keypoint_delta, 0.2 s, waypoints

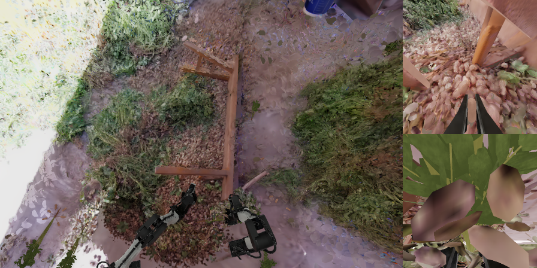R 144 1439 132, -42 91 -6, 15 1 -99, 28. L -55 1461 321, 31 48 82, 93 1 -35, 13. Camera 1520, 0 89 45, 100 0 0

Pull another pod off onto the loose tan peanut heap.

R500500500504500472496500528 L498505511489488512496488507
